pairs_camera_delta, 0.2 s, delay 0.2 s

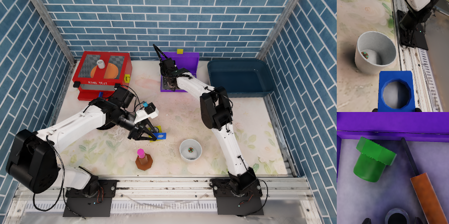R 21 -157 1030, -2 -5 100, 100 -3 2, 37. L -57 91 715, 83 49 25, -6 53 -85, 31. Camera 833, 1 -51 -86

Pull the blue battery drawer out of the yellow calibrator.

R: position x=-1 y=-3 z=-3 rotation rx=+0.5 ry=-0.4 rz=+0.2 grip=-1 | L: position x=-68 y=-4 z=+0 rotation rx=+12.9 ry=-7.3 rz=-2.4 grip=-31
